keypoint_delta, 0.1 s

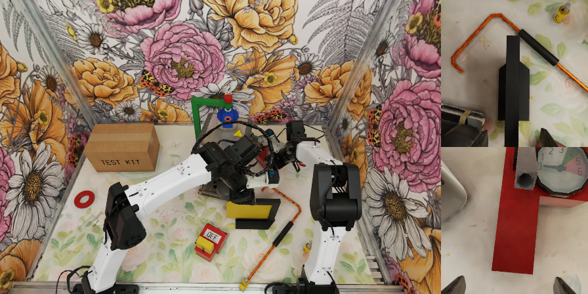R 211 801 596, -25 86 43, 82 -5 57, 74. L 92 694 375, 48 88 0, -2 0 -100, 45. Camera 883, 0 77 64, 100 1 0

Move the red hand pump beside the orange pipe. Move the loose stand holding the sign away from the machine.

R493508519495499503507501501 L500500500499500495499500504
